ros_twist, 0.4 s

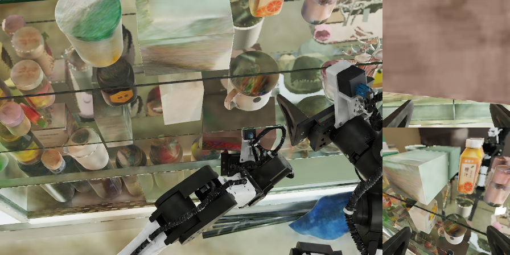R 246 -181 605, 89 42 -18, 42 -91 0, 94. L 333 -150 40, 75 -3 -66, -5 -100 -2, 93. Camera -72 37 1278, 37 -4 -93, -10 -99 0

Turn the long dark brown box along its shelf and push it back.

right_twist: {linear: {x: 0.000, y: 0.000, z: 0.000}, angular: {x: 0.00, y: 0.00, z: 0.00}}
right_gripper: {position: 0.094}
left_twist: {linear: {x: 0.000, y: -0.003, z: 0.000}, angular: {x: 0.01, y: 0.00, z: -0.02}}
left_gripper: {position: 0.094}
